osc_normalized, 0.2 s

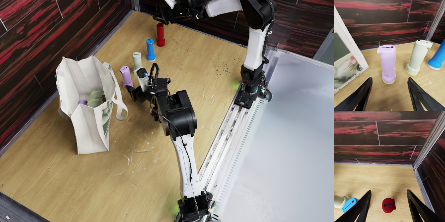R 495 -391 185, 92 7 -39, 7 -100 0, 72. L 443 -66 67, 94 -30 -16, -31 -95 -2, 71. Camera -17 518 969, 25 -48 -84, -89 -46 0

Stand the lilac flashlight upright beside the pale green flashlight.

[0.000, 0.000, 0.000, 0.000, 0.000, 0.000, -0.60, -0.126, -0.028, 0.049, -0.001, 0.002, -0.065, -0.61]
